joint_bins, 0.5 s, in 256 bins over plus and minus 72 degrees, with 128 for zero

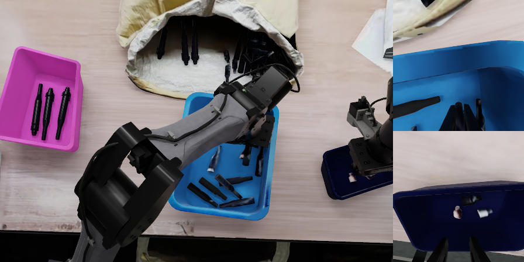R joints -8 108 82 -69 4 -28, 322 -281 72, -11 -4 -99, 35 -94 0, 28. L joints -36 120 89 -43 3 -30, 370 -42 38, 20 -19 -96, -13 -98 17, 12. Camera 54 29 812, 37 6 -93, 16 -99 0

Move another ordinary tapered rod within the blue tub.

128 128 128 128 128 128 79 132 111 95 144 113 133 0
